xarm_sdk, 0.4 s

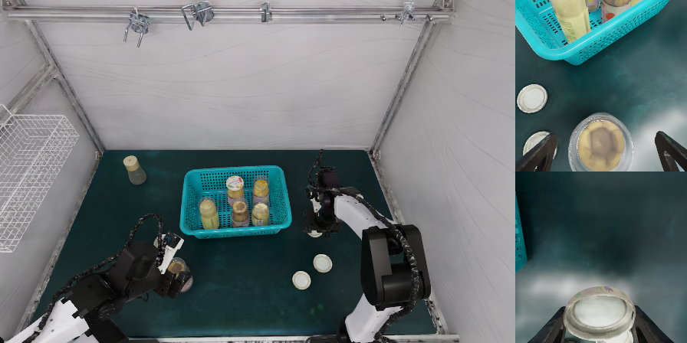R 337 -248 72, 22 11 -97, 6 -99 -10, 58. L 190 159 130, 57 -37 -73, -55 -84 1, 88. Camera -127 -50 895, 65 -2 -76, -1 -100 1
right.set_servo_cartesian([336.9, -248.2, 71.8, -174.1, -12.9, 2.3])
right.set_gripper_position(526)
left.set_servo_cartesian([190.0, 159.5, 129.7, 179.6, -42.9, -32.7])
left.set_gripper_position(800)

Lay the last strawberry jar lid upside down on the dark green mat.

right.set_servo_cartesian([326.7, -245.8, 29.5, -179.1, -1.6, -1.4])
right.set_gripper_position(389)
left.set_servo_cartesian([190.4, 161.3, 126.1, 180.4, -42.6, -32.7])
left.set_gripper_position(798)
